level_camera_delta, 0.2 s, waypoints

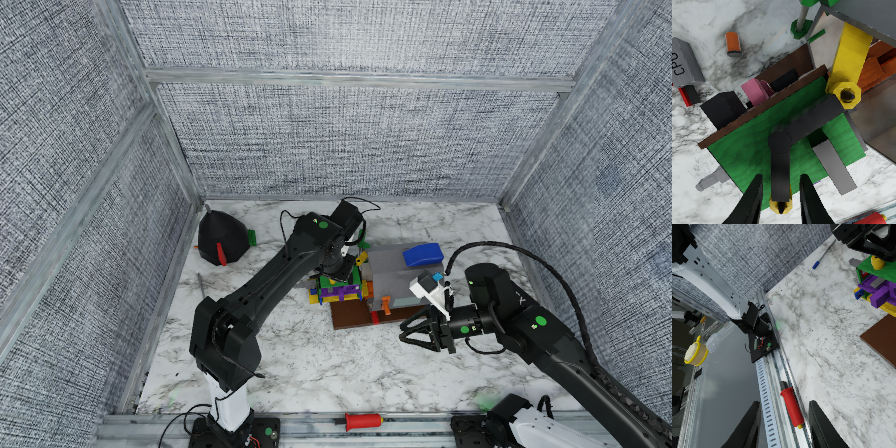R 159 646 244, -90 44 -2, 27 58 77, 35. L 15 711 418, 12 96 24, 91 -1 -41, 27. Camera 900, 2 78 63, 100 -3 0

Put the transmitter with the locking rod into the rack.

R500500500500500500501 L497467495501500499501
